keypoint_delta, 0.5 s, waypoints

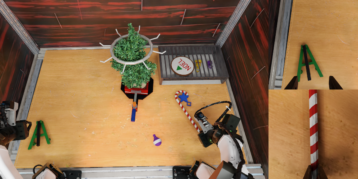R 320 897 213, -12 93 34, 89 -5 46, 10. L -463 717 210, -6 82 57, 100 0 9, 42. Camera 924, -1 89 46, 100 2 0

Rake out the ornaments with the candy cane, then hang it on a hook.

R527473510501496511485499498 L500500500495500500504500500
